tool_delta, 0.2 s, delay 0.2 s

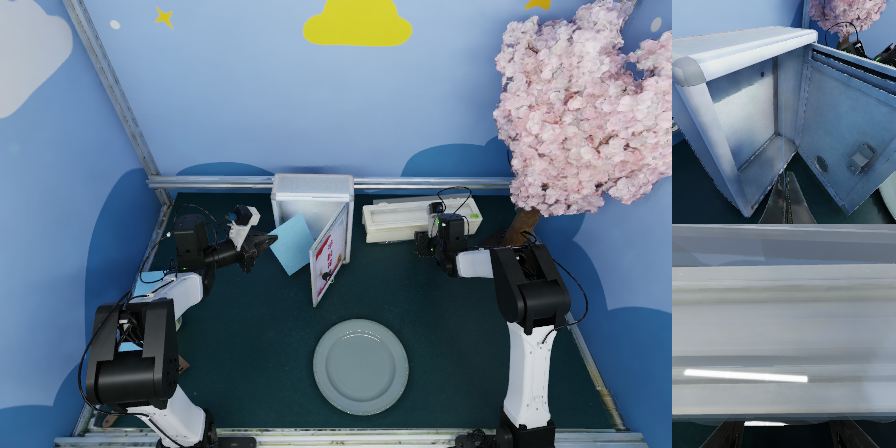R 279 861 683, -9 58 81, 99 1 11, 60. L -141 691 537, 82 20 54, 55 -2 -83, 1. Camera 895, 1 76 64, 100 -1 0

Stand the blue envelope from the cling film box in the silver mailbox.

R491499475499501499501 L503499514500500500499
